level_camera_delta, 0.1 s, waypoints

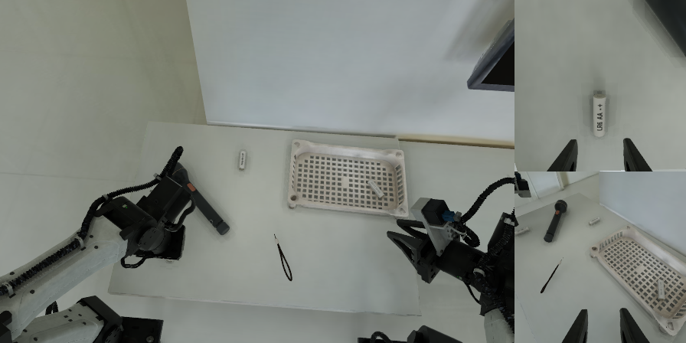R 274 677 233, -63 47 61, 70 2 71, 28. L -176 815 244, 3 99 16, 100 -2 -8, 39. Camera 874, 2 89 46, 100 -2 0

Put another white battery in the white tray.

R500501500500500499499 L496504498499499503499
